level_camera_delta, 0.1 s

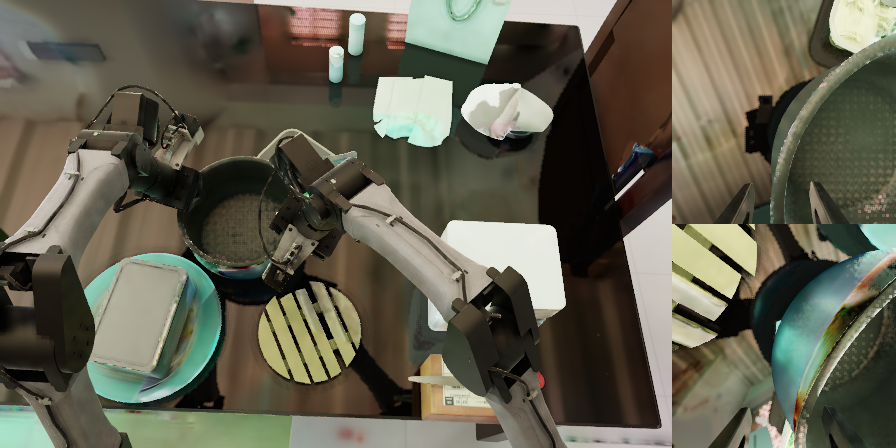R -50 806 371, -30 94 15, -84 -34 43, 52. L -237 807 454, 24 93 29, 93 -13 -35, 41. Camera 903, 2 90 44, 100 -2 0

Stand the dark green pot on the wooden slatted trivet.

R499502497501500500501 L499507500499497500501
